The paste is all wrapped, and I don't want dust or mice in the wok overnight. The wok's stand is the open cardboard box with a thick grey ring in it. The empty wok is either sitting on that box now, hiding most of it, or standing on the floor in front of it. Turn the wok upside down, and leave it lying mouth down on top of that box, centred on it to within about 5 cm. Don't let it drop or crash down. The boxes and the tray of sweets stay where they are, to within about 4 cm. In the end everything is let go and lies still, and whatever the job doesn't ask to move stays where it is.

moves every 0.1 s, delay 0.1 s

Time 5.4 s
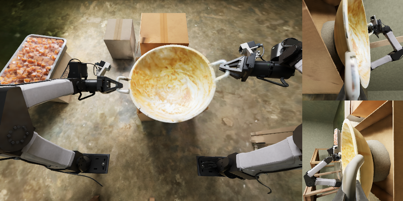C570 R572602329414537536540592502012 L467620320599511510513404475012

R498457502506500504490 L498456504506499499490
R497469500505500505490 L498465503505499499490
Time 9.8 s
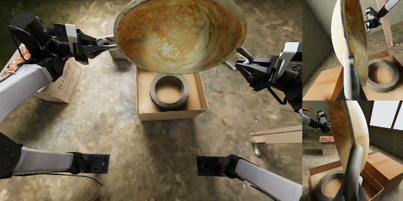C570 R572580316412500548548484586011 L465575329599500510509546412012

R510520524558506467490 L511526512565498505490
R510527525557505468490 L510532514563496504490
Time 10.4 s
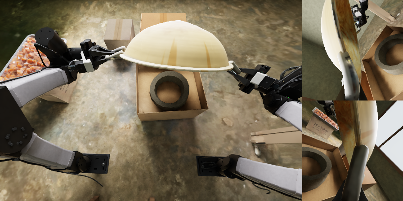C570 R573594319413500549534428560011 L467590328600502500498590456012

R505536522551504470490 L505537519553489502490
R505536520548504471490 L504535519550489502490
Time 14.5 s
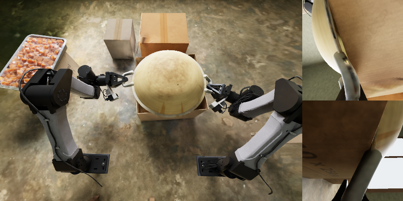C570 R574640324413501549499400501012 L469640331600504505495597524012

R505512503498504499490 L500509511495495500490
R505512503498504499490 L500509511495495500490
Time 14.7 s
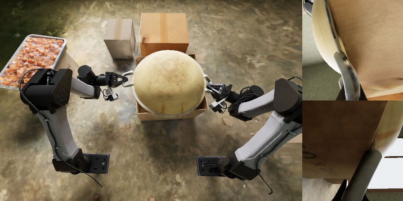C570 R574640324413501549499400501012 L469640331600504505495597524012

R505512504498504500490 L501509511495495500490
R503499502499502500540 L500502506497497500540
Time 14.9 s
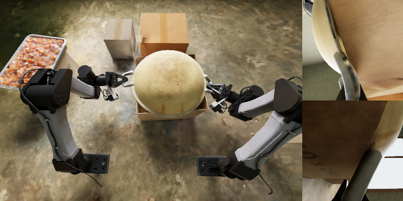C570 R574640324413501549499400501012 L469640331600504505495597524012

R500486500500500500540 L500496500500500500540
R503487499498502501540 L496497500499499500540
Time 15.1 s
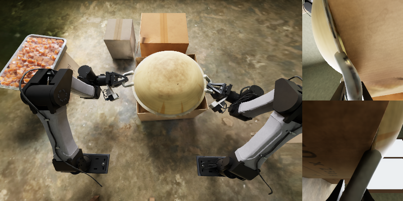C570 R573640324412501548498400498037 L470640331600504505495596526036

R508491496496505502524 L489498501497497500524
R520500490493510503528 L475499502496493500528
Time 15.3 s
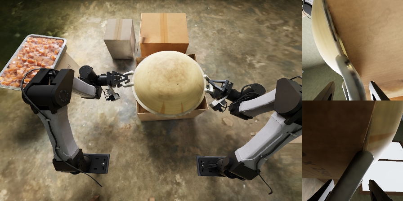C570 R573636325412500548495400492062 L471639330600504504495596528062

R529506483489513505517 L464499501495490500517
R542504477489518506506 L451498500494486500506
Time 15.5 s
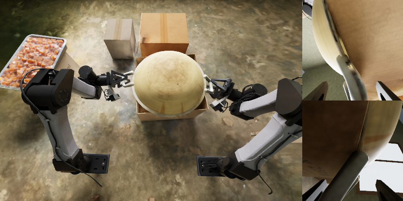C570 R574635324413500549495401491081 L470639330600504505495595529081

R550502475490521506500 L442496500495483500500
R543498473490520506500 L447490496495484500500
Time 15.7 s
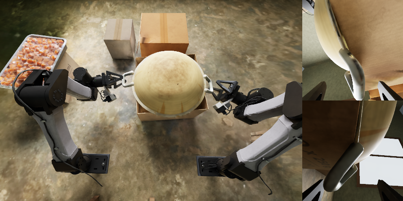C570 R580634321417500556494401492084 L463638330599504512493596529084

R535492473491518506500 L455486493495486500500
R521494481492512506500 L471490495495491499500
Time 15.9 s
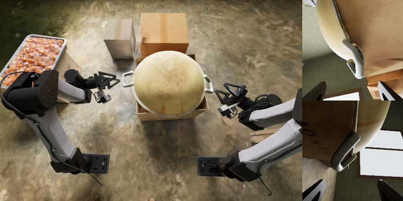C570 R587633317423500564493401492084 L456636329598504519490595530084

R512502488490508508500 L482498498492494499500
R506512492488505510500 L488507499490496498500
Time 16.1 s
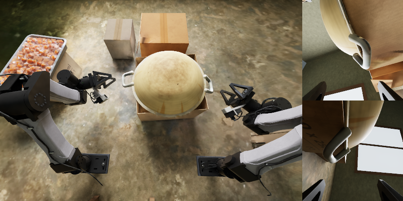C570 R590629315426500567491401490084 L453633329597504523488594533084

R504513493488505510500 L489509499489496498500
R504513493488505510500 L489508499488496498500
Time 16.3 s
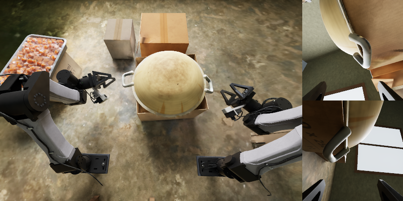C570 R590629315426500568490401490084 L453632329597504523488593534084

R504513493488505510500 L489509498488496498500
R504511495489504509500 L490507499490497498500
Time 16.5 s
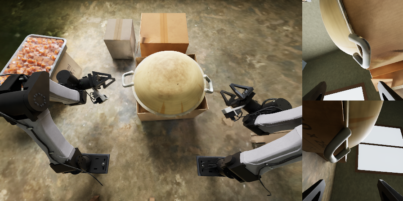C570 R590630315427500568492401492084 L452633329597504524488594532084

R504509497491503507500 L493505501492498498500
R502507498493501506500 L497503501494499499500
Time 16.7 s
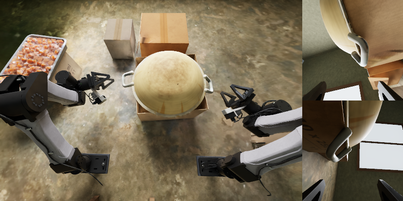C570 R591631314429501570494400495084 L451633329597504525488595529084

R500505499495500504500 L500503500495500499500
R500502499 L500503500496500499500
